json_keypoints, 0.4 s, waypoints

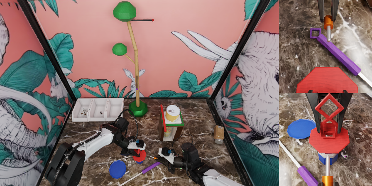R 222 -71 108, 28 87 -41, 95 -30 1, 11. L 256 30 102, -22 -71 -67, -95 30 0, 29. Camera -48 15 882, 70 1 -71, 0 -100 -1
{"right": {"points": [189.1, -175.6, 156.5, 207.8, -66.5, 107.8, 237.0, -75.7, 108.0]}, "left": {"points": [282.7, 115.2, 182.4, 232.7, 37.7, 101.7, 279.7, 22.9, 101.9]}}

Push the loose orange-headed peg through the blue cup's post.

{"right": {"points": [189.1, -175.7, 156.5, 212.9, -68.2, 107.9, 232.0, -74.2, 108.0]}, "left": {"points": [281.3, 116.1, 180.6, 245.1, 33.8, 100.5, 264.1, 27.7, 100.6]}}
